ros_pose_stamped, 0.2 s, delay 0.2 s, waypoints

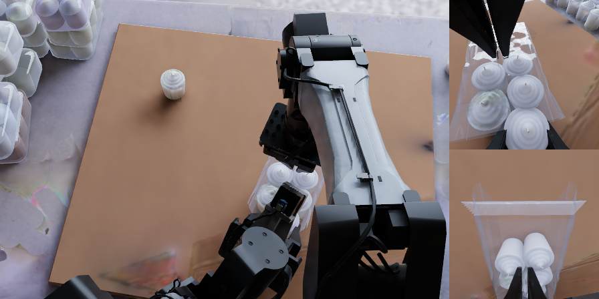R 391 -95 83, -1 0 -100, -31 -95 1, 8. L 313 -84 41, 75 -39 -54, -47 -88 -1, 35. Camera 54 -27 806, 43 5 -90, 11 -99 0
right_pose: {position: {x: 0.3906, y: -0.0951, z: 0.0829}, orientation: {x: 0.988, y: -0.154, z: -0.007, w: 0.002}}
right_gripper: {position: 0.0079}
left_pose: {position: {x: 0.3128, y: -0.0843, z: 0.0406}, orientation: {x: 0.851, y: -0.212, z: 0.467, w: 0.114}}
left_gripper: {position: 0.0354}

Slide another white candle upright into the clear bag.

right_pose: {position: {x: 0.3910, y: -0.0947, z: 0.0821}, orientation: {x: 0.988, y: -0.153, z: -0.005, w: 0.001}}
right_gripper: {position: 0.0000}
left_pose: {position: {x: 0.3196, y: -0.0857, z: 0.0464}, orientation: {x: 0.846, y: -0.207, z: 0.477, w: 0.119}}
left_gripper: {position: 0.0299}
